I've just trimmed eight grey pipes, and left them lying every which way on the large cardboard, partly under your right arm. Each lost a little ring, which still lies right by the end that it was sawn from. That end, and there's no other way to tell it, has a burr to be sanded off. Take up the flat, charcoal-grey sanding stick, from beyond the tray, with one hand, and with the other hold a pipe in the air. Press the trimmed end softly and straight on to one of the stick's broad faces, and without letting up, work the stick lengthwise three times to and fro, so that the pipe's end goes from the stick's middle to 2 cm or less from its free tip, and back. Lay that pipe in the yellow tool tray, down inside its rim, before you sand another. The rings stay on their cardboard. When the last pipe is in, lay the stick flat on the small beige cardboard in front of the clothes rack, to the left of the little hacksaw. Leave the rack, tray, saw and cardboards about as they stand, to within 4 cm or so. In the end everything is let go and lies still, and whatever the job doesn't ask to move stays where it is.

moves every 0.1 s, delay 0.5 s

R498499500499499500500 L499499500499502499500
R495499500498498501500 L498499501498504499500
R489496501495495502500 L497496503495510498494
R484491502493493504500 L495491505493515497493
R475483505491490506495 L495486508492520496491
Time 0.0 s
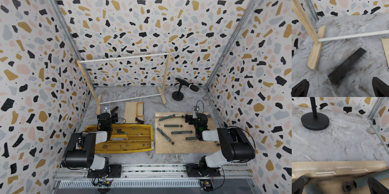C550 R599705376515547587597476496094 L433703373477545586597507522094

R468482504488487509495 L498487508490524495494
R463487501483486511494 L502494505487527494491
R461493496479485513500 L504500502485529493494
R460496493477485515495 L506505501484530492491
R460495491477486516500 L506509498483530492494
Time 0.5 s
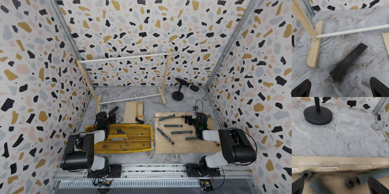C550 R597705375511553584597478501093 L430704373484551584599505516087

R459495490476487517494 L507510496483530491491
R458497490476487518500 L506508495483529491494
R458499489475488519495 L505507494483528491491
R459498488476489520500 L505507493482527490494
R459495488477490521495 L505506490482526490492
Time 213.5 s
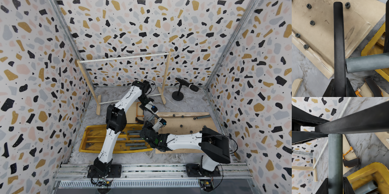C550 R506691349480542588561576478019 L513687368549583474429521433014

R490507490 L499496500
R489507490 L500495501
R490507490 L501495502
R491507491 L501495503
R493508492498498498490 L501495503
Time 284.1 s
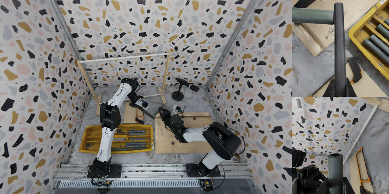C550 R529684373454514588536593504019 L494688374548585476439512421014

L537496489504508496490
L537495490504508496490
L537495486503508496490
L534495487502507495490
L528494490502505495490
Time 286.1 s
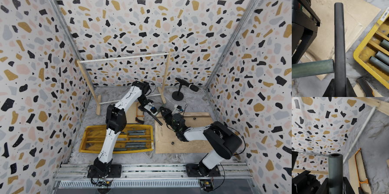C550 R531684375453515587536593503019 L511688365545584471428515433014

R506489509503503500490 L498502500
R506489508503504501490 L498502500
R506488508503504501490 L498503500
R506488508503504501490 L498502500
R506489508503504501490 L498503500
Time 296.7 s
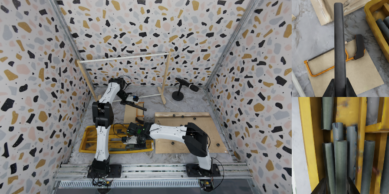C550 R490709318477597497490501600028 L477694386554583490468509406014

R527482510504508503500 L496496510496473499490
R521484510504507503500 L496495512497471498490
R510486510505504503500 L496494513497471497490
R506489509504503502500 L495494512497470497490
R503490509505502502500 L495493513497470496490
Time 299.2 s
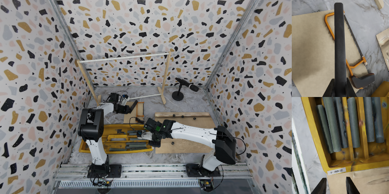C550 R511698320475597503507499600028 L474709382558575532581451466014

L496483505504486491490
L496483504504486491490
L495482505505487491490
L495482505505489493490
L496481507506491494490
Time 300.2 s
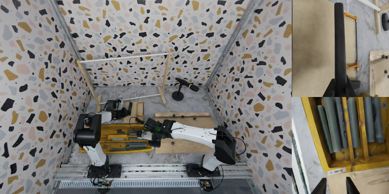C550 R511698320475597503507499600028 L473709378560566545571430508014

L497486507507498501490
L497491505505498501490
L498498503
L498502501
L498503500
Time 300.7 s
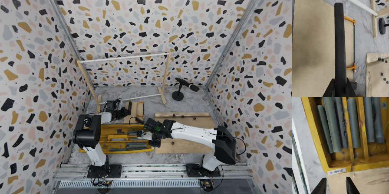C550 R511698320475597503507499600028 L473707379560564548569428509014

L499503500
L500502499
hold
hold
hold
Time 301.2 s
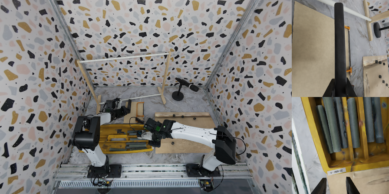C550 R511698320475597503507499600028 L472704381559561553569428506014

L501506499
L501512499
L501524500
L501536501
L501540501
L501536501
L501522504
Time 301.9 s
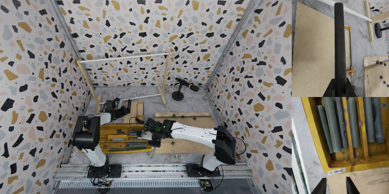C550 R511698320475597503507499600028 L472704381559561553569428506014

L501514505503501500490
L501508504
L501507502
L501507500500501500514
L501508499499501500507
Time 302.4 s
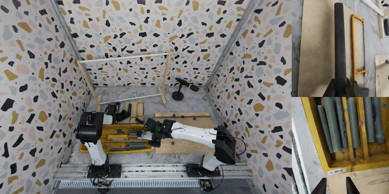C550 R511698320475597503507499600028 L472717379559563551569428509014

L501508499499501500505
L501509498
L501508498
L501504498
L500502498
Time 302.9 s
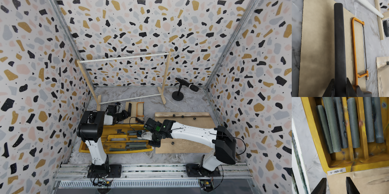C550 R511698320475597503507499600028 L472717381559561554569428506019

L496500498
L493498498
L485498498
L480499497
L478498497
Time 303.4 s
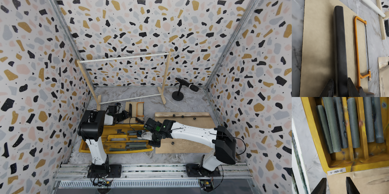C550 R511698320475597503507499600028 L472719381559561553569428506021

L477498497
L476489497498501500505
L473479498498501500505
L474463496498501501513
L478446494500502500510
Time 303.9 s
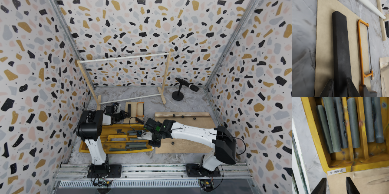C550 R511698320475597503507499600028 L467719381558560554569428506021

L487435489502503500516
L493436484501504499511
L499452481498503498510
L501466483497503498500
L502481487496502498500
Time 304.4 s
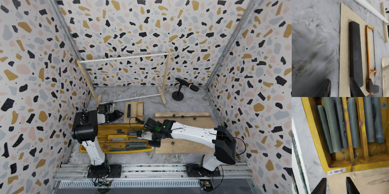C550 R511698320475597503507499600028 L456716380557562554569428510032

L502486492497502498500
L502486496
L501484499
L501484501
L500484501503501499500
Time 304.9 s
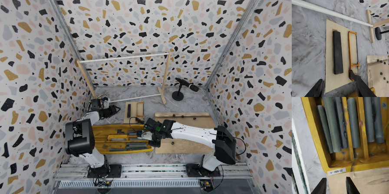C550 R511698320475597503507499600028 L452698378557561555570429506049

L500485502503501500500
L500489501
L501495500
hold
L501502499
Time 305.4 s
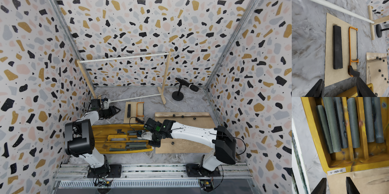C550 R511698320475597503507499600028 L452698375559563551569428509049

hold
hold
hold
hold
hold
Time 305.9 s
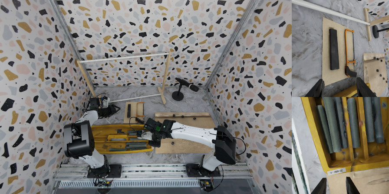C550 R511698320475597503507499600028 L452694376559561552569428506049

hold
hold
hold
hold
hold
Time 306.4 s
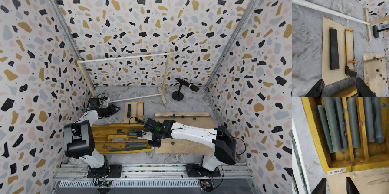C550 R511698320475597503507499600028 L452694376559561552569428506049

hold
hold
hold
hold
hold
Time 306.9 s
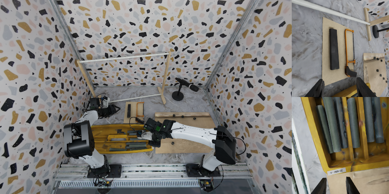C550 R511698320475597503507499600028 L452694376559561552569428506049

done
